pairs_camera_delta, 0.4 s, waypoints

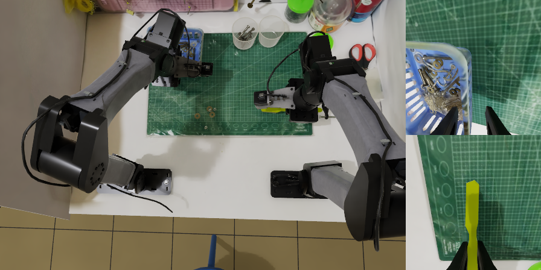R 225 -66 807, -8 17 98, 3 -98 17, 13. L -83 -179 850, 8 -12 99, -7 99 12, 35. Camera 844, -6 -17 -98

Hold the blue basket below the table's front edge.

R: position x=+0 y=+0 z=+0 grip=-13 | L: position x=+1 y=-1 z=+4 rotation rx=+0.7 ry=+0.4 rz=-0.7 grip=+1
